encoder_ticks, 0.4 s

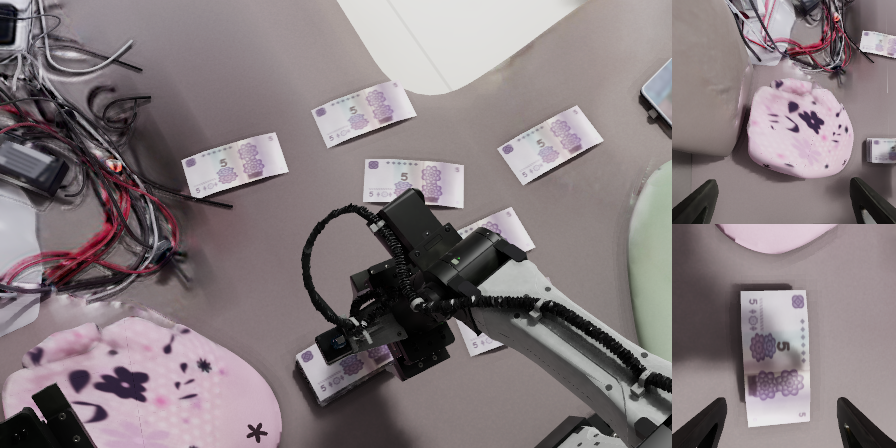R joints 9 80 49 -49 -21 -76, 242 -98 75, 10 38 -92, 99 -6 9, 80. L joints 13 78 99 -83 7 10, 283 245 305, 48 -2 -88, 1 -100 2, 94. Camera 113 32 950, 29 -17 -94, -50 -87 0
2155,2959,2604,1494,1807,1181,80,2196,2937,3169,1106,2127,2167,94

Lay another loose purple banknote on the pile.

1921,2875,2557,1394,1995,1001,80,2196,2937,3169,1106,2127,2167,94
